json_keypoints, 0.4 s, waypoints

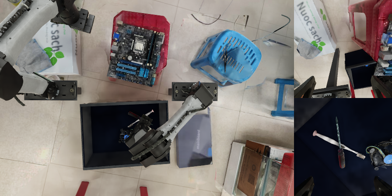R -197 -93 157, 5 -4 -100, -85 52 -7, 93. L 239 179 590, -1 0 -100, -25 -97 0, 92. Camera -6 1 1354, -3 -11 -99, 1 -99 11
{"right": {"points": [-203.3, -88.0, 276.9, -148.8, -122.5, 161.1, -244.6, -63.5, 153.4]}, "left": {"points": [240.6, 178.9, 709.9, 225.3, 124.7, 590.0, 252.9, 233.2, 589.8]}}

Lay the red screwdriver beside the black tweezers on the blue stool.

{"right": {"points": [-209.0, -84.7, 228.6, -155.2, -104.8, 108.9, -256.0, -53.3, 108.5]}, "left": {"points": [240.6, 179.0, 709.9, 225.3, 124.4, 590.0, 253.0, 233.8, 589.7]}}
